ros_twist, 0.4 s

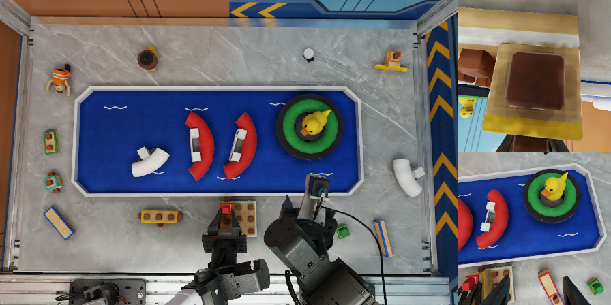R 259 -164 211, 58 -8 -81, -13 -99 1, 53. L 219 -9 71, 76 -5 -64, -2 100 -9, 30. Camera 301 -10 860, 10 -1 -100, 1 -100 1

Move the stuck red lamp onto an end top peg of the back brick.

right_twist: {linear: {x: 0.000, y: 0.000, z: 0.000}, angular: {x: 0.00, y: 0.00, z: 0.00}}
right_gripper: {position: 0.053}
left_twist: {linear: {x: -0.004, y: 0.004, z: 0.000}, angular: {x: 0.00, y: 0.00, z: 0.00}}
left_gripper: {position: 0.000}
